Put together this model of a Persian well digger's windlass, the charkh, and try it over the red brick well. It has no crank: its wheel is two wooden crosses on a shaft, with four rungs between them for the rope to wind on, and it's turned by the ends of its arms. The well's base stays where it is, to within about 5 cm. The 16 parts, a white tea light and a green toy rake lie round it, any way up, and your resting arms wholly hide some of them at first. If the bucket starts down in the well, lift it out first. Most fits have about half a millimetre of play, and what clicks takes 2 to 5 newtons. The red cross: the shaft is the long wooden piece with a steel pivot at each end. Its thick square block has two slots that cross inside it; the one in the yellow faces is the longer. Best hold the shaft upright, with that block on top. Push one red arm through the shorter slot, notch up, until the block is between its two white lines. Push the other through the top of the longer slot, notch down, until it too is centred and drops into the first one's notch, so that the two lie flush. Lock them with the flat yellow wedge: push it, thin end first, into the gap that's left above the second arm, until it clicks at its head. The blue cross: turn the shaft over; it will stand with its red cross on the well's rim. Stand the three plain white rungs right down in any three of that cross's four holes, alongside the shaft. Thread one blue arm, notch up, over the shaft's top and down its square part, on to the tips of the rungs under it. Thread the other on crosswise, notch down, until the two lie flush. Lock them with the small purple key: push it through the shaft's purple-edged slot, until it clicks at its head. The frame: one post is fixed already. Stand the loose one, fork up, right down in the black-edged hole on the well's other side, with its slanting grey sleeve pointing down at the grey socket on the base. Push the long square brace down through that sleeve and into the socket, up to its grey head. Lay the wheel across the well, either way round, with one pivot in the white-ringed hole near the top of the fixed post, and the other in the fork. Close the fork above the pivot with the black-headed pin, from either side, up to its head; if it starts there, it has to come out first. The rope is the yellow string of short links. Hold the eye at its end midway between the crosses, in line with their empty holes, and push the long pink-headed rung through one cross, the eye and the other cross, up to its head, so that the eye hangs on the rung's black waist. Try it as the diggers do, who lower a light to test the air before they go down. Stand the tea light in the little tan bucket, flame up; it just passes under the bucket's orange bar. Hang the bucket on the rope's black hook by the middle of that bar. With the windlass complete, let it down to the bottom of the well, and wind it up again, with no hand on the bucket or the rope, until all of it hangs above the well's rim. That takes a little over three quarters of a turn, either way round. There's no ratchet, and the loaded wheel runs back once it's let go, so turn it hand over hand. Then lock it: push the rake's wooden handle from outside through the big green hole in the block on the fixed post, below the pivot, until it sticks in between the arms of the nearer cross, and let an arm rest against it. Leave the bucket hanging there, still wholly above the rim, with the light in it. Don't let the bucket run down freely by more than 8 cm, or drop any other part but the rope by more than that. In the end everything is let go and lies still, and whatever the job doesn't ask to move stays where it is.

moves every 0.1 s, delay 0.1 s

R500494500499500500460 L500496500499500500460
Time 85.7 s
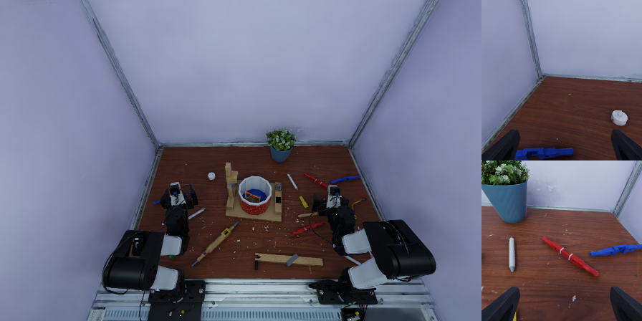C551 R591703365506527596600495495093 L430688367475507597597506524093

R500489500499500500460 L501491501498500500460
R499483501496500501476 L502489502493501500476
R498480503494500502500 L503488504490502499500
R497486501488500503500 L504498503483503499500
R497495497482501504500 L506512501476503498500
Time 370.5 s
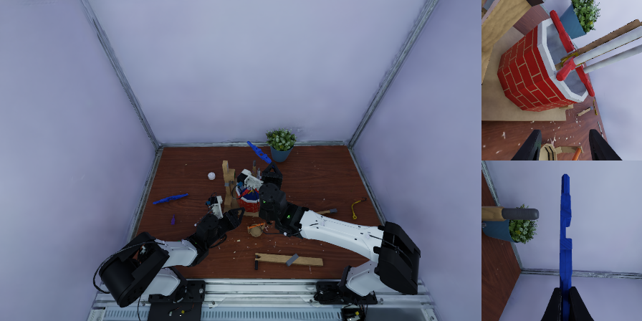C551 R526645363517504599501400504011 L497698344564528572554417485050

R488497496504491501490
R488498496504492501490
R488499496503492501490
R488498497503492502490
R489498497503492502490
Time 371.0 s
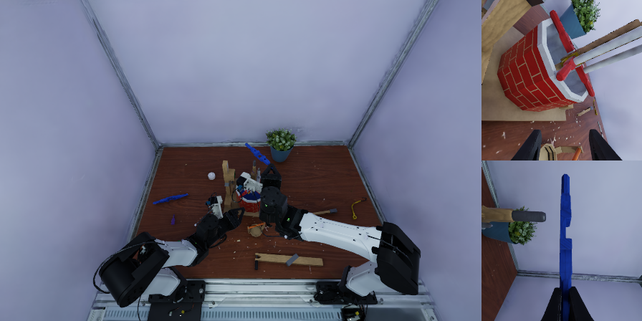C551 R525646363514502599497400503011 L497698344564528572554417485050

R490496498503493503490
R490496498503493503490
R490495498503493503490
R490495498502493503490
R492495499502494503490
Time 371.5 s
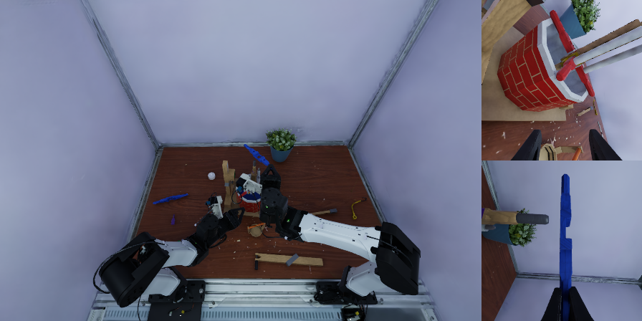C551 R524646362512502599497400502011 L497698344564528572554417485050

R495495499502496503490
R498496499501498502490
R500497499
R501498499
R501498500
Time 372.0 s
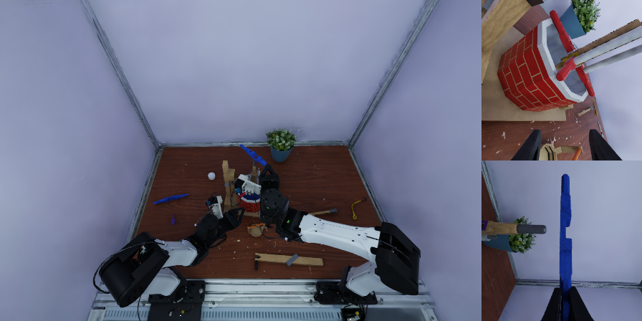C551 R522646362507500600499400501011 L497698344564528572554417485050

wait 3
R499502500500501501490
R498504500501500502490
R498506500
R498509501
R498512501
R498514501499501499490
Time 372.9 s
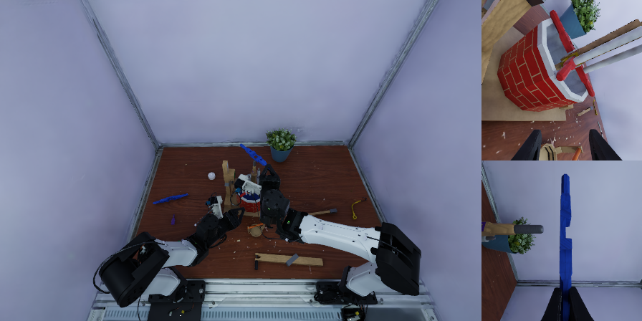C551 R522645362507499600501400499011 L497698344564528572554417485050

R498513502
R498512502
R497512502
R497512502
R497512502
R498512502
R498511502
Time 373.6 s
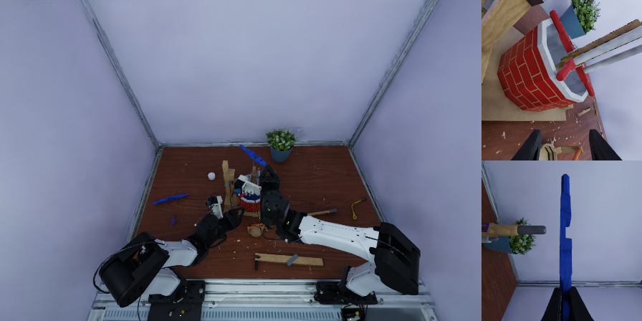C551 R522647362506499600501400499011 L497698344564528572554417485050

R500506501
hold
hold
hold
hold
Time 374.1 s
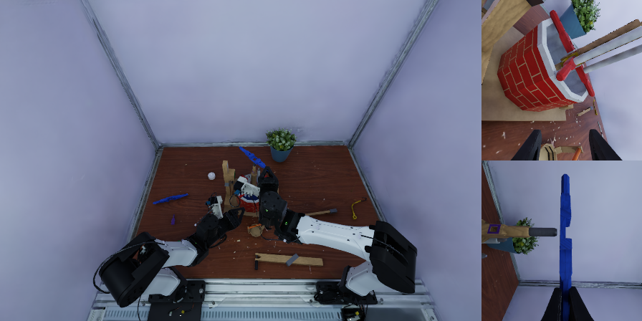C551 R521649362507500600500400500011 L497698344564528572554417485050

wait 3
R501501500500500501490
R501502500
hold
R500502500
R500502500501500501490
R500505500
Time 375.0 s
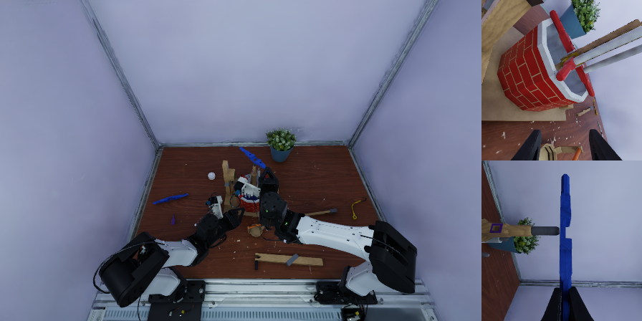C551 R522650362507500600501400500011 L497698344564528572554417485050

R499508500
R499510501
R499511501
R499508501
R499507501
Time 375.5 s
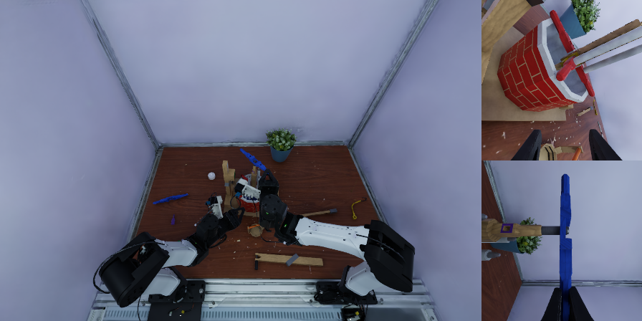C551 R522653362507500600502400500011 L497698344564528572554417485050

R499507501
R499509501499501499490
R499507501
R499505501
R499503500
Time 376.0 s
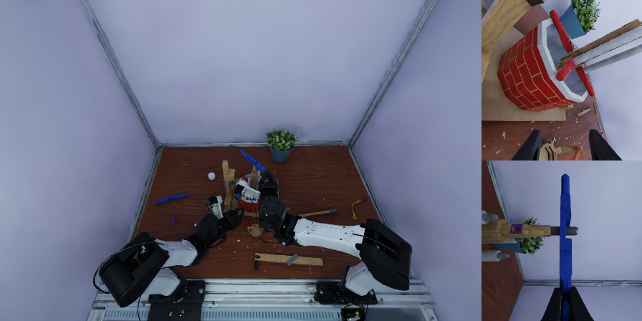C551 R522655362508500600502400500011 L497698344564528572554417485050

R499502500
R499502500
R499502501
R499502501
hold
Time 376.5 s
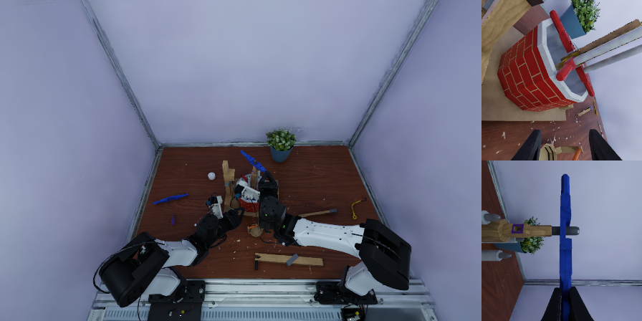C551 R522655362508500600502400500011 L497698344564528572554417485050

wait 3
R500502500501500500490
R500505500501500502490
R500508500
R501510499
R502512499
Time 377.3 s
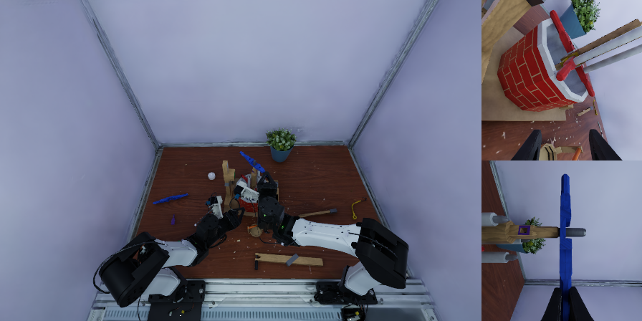C551 R521657362508500600501400500011 L497698344564528572554417485050

R501512499501500501490
R501515499
R501517499
R501514498
R501511498
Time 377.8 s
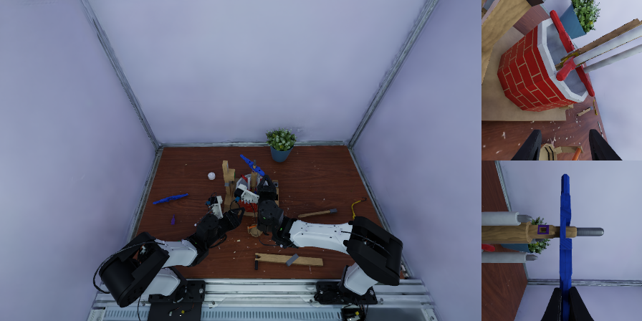C551 R521662362508501600501400500011 L497698344564528572554417485050

R501511498502499500490
R501511499
R501508499
R501505499
R501503499
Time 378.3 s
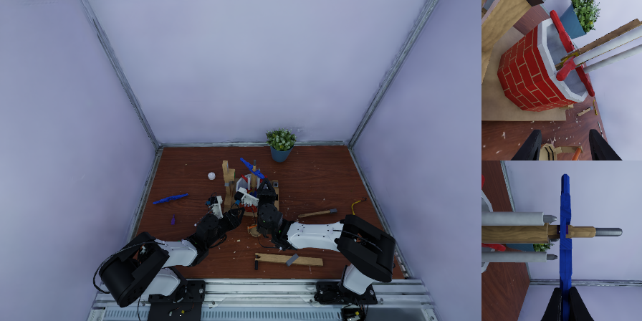C551 R521667362508500600501400500011 L497698344564528572554417485050

R501505499
R501507499
R501509499500500498490
R501509499
R501506499
